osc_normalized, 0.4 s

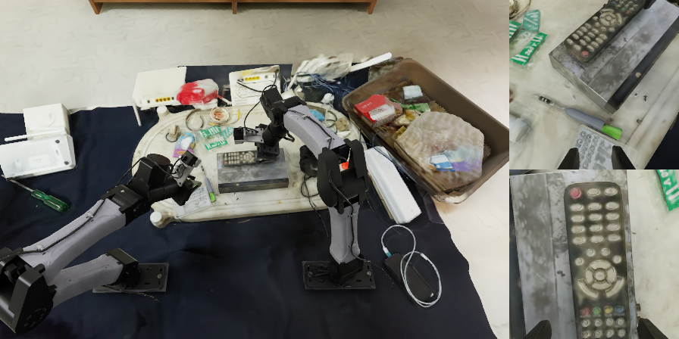R 377 -74 98, -1 39 -92, 100 1 0, 67. L 256 121 128, 50 -52 -69, -70 -72 4, 26. Camera -115 -49 916, 46 -1 -89, -1 -100 1

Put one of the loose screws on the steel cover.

[-0.055, -0.267, 0.064, 0.024, -0.002, -0.230, -0.48, -0.081, -0.118, -0.088, 0.010, 0.106, 0.414, 0.41]
